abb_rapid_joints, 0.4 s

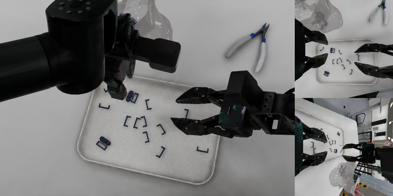R joints -45 -46 78 -89 -41 2 25, 440 -6 64, 22 83 -50, 97 -26 0, 37. L joints -82 27 -104 -86 11 43 -58, 503 107 65, 3 -4 -100, -97 25 -4, 36. Camera 152 -6 852, 37 8 -92, 3 -100 -7
T_ROB_R: MoveAbsJ [-44.9,-45.7,77.7,-89.3,-41.3,2.1,24.7], vmax, fine, tool0;
T_ROB_R: g_MoveTo 36.8;
T_ROB_L: MoveAbsJ [-82.0,27.2,-103.5,-86.0,10.6,43.2,-58.2], vmax, fine, tool0;
T_ROB_L: g_MoveTo 36.3;

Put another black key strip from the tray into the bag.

T_ROB_R: MoveAbsJ [-45.2,-46.1,77.6,-90.6,-41.6,2.9,24.2], vmax, fine, tool0;
T_ROB_R: g_MoveTo 36.7;
T_ROB_L: MoveAbsJ [-81.4,24.4,-106.3,-82.3,8.6,39.6,-59.2], vmax, fine, tool0;
T_ROB_L: g_MoveTo 36.6;
